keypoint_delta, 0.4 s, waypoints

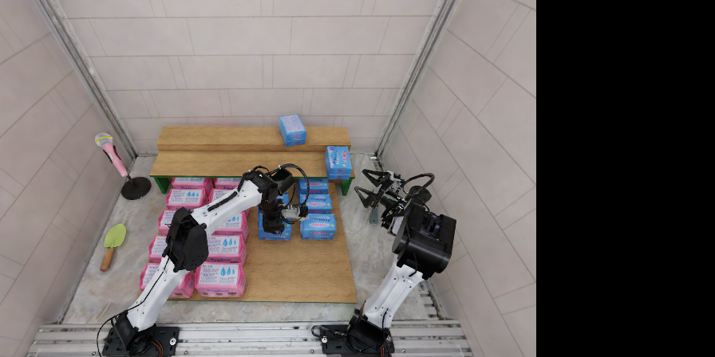R 324 690 556, -68 0 73, 2 -100 2, 92. L 29 793 439, 23 97 -2, 3 1 100, 57. Camera 860, -1 77 64, 100 1 0

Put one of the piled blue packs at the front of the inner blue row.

R501501501497505497498496499 L495495501501499459504500541
